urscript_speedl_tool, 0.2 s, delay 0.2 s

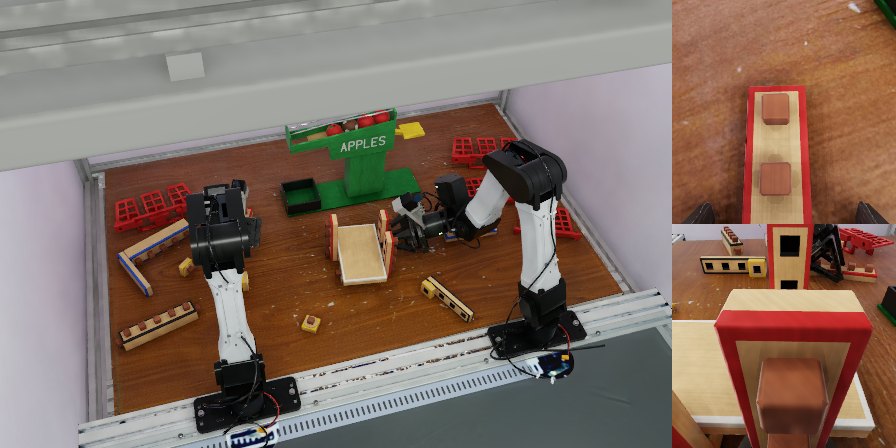R 127 1116 970, -95 27 -13, -13 0 99, 31. L -210 1147 1021, 9 72 69, 99 0 -13, 71. Camera 1164, 1 74 67, 100 -1 0

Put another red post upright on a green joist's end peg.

speedl(in_tool([0.000, 0.000, 0.000, 0.00, 0.00, 0.00]), a=5) # right
rq_move(255) # right
speedl(in_tool([0.003, 0.002, 0.012, 0.01, 0.01, 0.01]), a=5) # left
rq_move(53) # left
